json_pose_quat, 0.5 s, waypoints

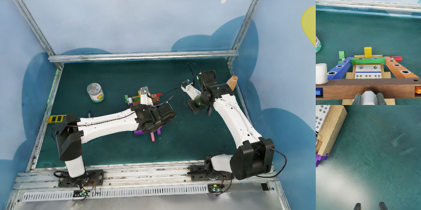R 271 -223 189, 35 24 -91, 57 -82 0, 18. L 277 -4 218, 86 15 -49, 17 -99 -1, 16. Camera -196 -40 946, 54 -3 -84, -5 -100 0
{"right": {"position": [0.271, -0.223, 0.189], "rotation": [0.065, -0.932, -0.291, -0.206], "gripper": 0.018}, "left": {"position": [0.277, -0.004, 0.218], "rotation": [0.046, -0.860, -0.072, -0.504], "gripper": 0.016}}

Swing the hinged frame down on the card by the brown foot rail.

{"left": {"position": [0.208, -0.013, 0.107], "rotation": [0.041, -0.861, -0.077, -0.501], "gripper": 0.013}}
